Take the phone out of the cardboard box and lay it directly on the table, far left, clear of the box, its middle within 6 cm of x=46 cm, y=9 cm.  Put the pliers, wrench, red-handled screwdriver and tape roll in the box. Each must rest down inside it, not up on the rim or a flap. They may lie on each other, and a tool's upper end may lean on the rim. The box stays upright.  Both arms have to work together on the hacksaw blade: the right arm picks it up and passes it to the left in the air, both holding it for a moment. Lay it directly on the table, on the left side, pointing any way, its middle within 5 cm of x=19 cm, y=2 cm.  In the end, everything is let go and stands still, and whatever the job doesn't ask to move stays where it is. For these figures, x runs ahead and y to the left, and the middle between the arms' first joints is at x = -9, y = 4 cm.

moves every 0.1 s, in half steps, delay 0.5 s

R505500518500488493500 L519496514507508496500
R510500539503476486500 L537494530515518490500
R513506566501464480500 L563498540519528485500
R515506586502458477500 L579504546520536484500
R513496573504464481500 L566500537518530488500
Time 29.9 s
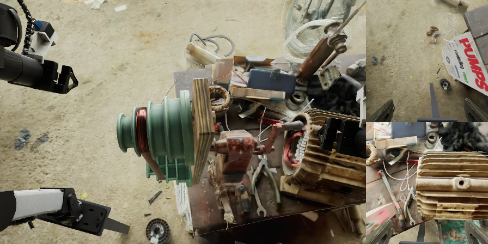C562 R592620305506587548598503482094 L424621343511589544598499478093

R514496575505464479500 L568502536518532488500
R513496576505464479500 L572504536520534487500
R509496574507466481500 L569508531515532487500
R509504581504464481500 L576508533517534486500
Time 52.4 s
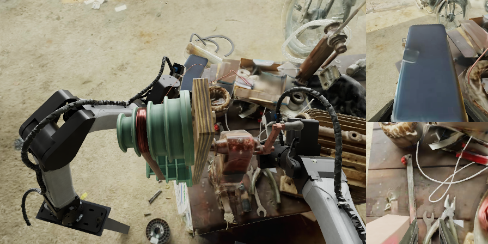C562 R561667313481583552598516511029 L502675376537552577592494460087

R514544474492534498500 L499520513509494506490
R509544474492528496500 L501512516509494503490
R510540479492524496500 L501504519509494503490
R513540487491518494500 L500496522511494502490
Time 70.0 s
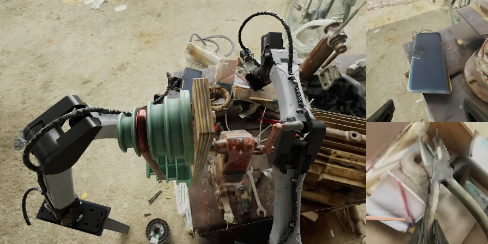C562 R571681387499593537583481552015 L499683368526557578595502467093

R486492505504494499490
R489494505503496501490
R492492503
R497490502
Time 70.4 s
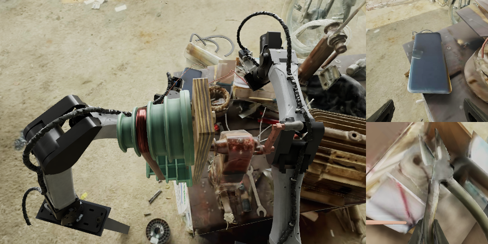C562 R571681388499593537583480552015 L499683368526557578595502467093

R499490503
R499490503
R498492501
hold
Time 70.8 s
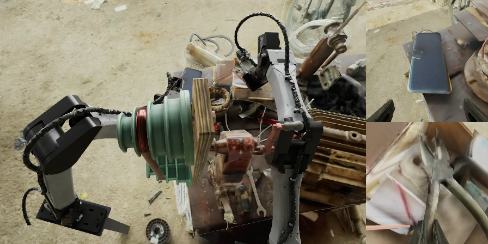C562 R569681388498593538581479554015 L499683368526557578595502467093

R501502497
hold
hold
hold
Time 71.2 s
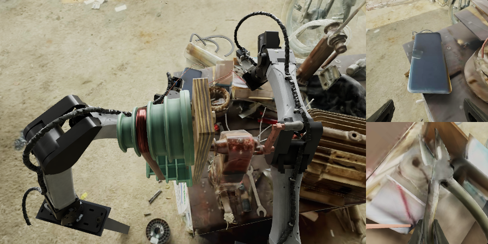C562 R569680389498592539581479554015 L499683368526557578595502467093

hold
hold
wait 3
R508502502501498502490
R516502502501496502490
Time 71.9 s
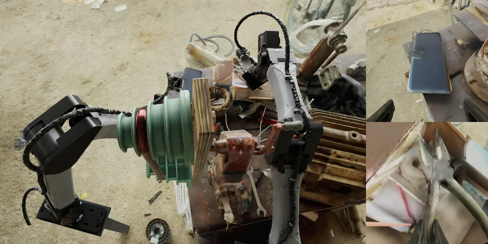C562 R569680389497592539581479554015 L499683368526557578595502467093

R518502502502494503490
R521504503502492503490
R524504503502490503490
R527504504502492503490
R524502503503494501490
R521502503
R517504503
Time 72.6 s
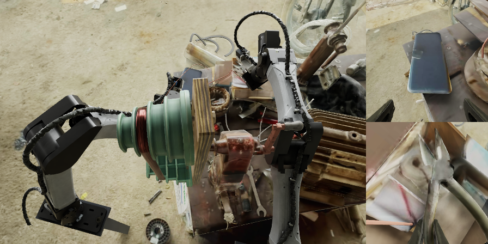C562 R568680388495592539580480556015 L499683368526557578595502467093

R515504504
R515504504
R517504503
R514504503
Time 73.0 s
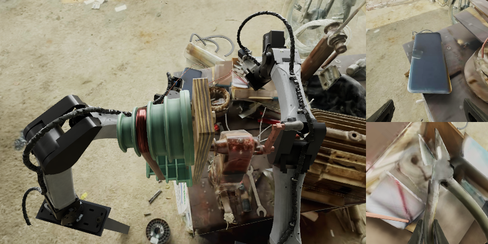C562 R570680388493592539579481559015 L499683368526557578595502467093

R513504501
R507500500
hold
R497498499
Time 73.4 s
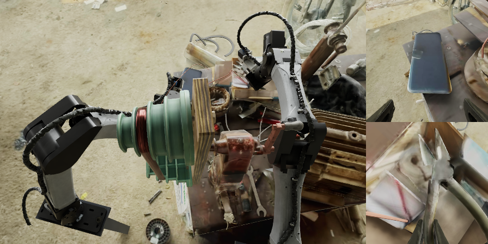C562 R570679389493592539578481560015 L499683368526557578595502467093

R497498499
R496496498
R497490499
R497492499
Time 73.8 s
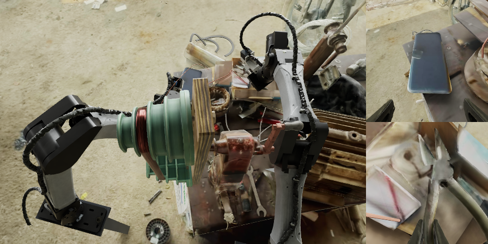C562 R572680389493592539578481559015 L499683368526557578595502467093

R497492499
R497492499
R500492500
R500492500501500502514
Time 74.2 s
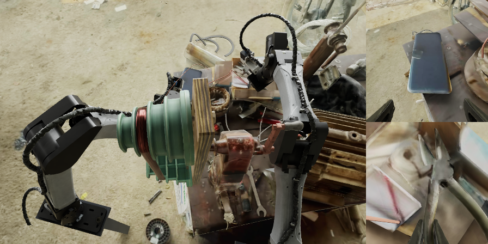C562 R572681389493592539578481559015 L499683368526557578595502467093

R500492500501500502512
R497492499501500502510
R497502492
R498512489494500502500
R501518490493500500500
R499504488496500501500
R498490487
R494454487504498502500
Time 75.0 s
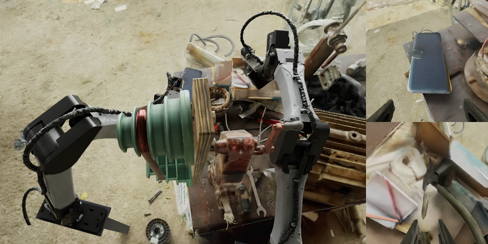C562 R572678390493590542578479559027 L499683368526557578595502467093

R487416487512498507500
R471390493520490518500
R456384499525486529500
R471416481517486539500
R495450465507490546500
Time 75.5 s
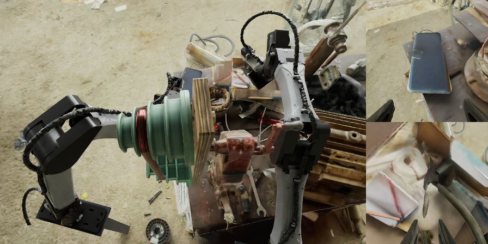C562 R572678389492591541578480559027 L499683368526557578595502467093

R515474444496500541500
R500500500500500500500
R500500500500500500500
R504472517508500502500
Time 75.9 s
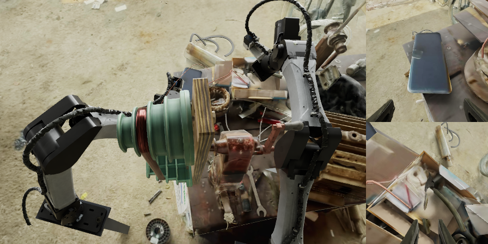C562 R566658388480583552577481561027 L499683368526557578595502467093

R502492511
R497502509
R497524502
R499534498492500503500
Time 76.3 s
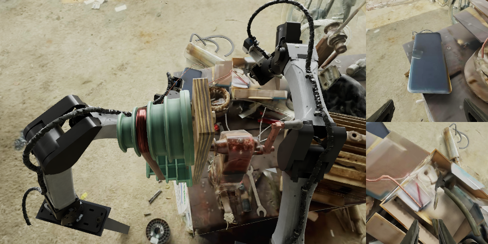C562 R566662387477584548577486562027 L499683368526557578595502467093

R499534498492500503500
R511530502494502506500
R524526503497502509500
R552520501499508510500
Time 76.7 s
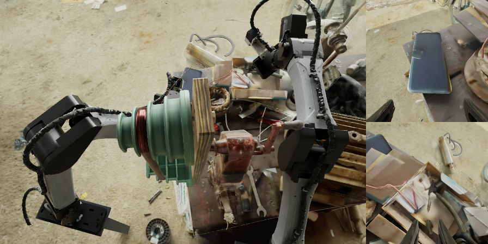C562 R566657388476582552577483562027 L499683368526557578595502467093

R579514500504514509500
R572510500504512507500
R551484475503512505500
R528452455506510506500
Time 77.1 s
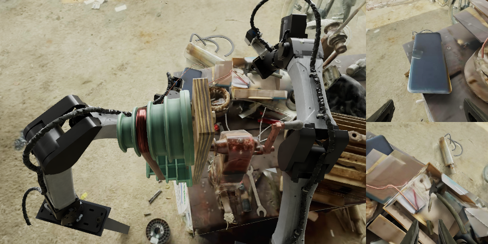C562 R566656388475581552577484562027 L499683368526557578595502467093

R515444444503510505500
R504434437505510504500
R498440436505510504500
R498454422501510504500
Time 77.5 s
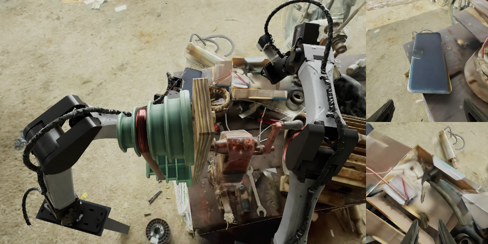C562 R578664386475583550582490557027 L499683368526557578595502467093

R503466447502510503500
R500466450502510503500
R495466443502510503500
R490468425499512503500
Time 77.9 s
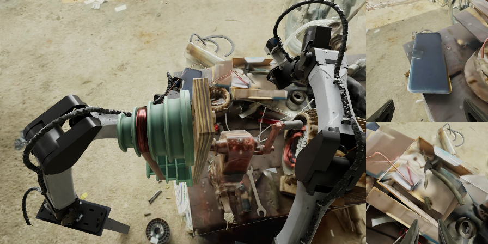C562 R578657374475583549583493555027 L499683368526557578595502467093

R494466444503510501500
R492464445506510501500
R490474439503510501500
R485484421498512501500
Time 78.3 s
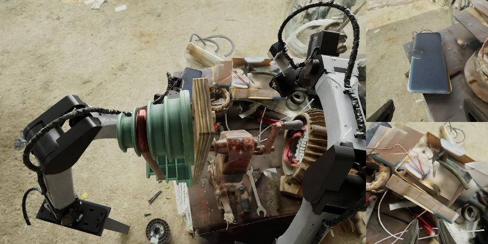C562 R576653364475584548585495552027 L499683368526557578595502467093

R492482445500510500500
R491482443503512501500
R486488437503512501500
R481498419499514503500
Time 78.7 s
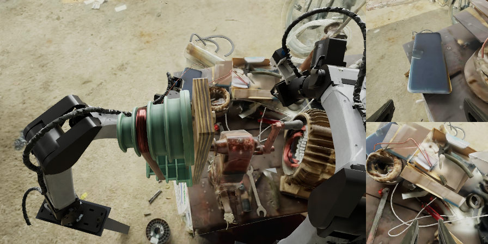C562 R574649353475583549587497549027 L499683368526557578595502467093

R481494419504516502500
R484498422506516501500
R485506428506516501500
R489520433506518501500
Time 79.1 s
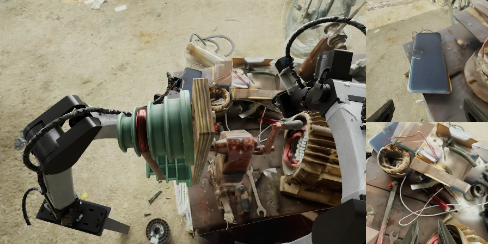C562 R572647342476583550589499545027 L499683368526557578595502467093

R492532435506520501500
R496538437506522501500
R499542445507522500500
R498546451509522499500
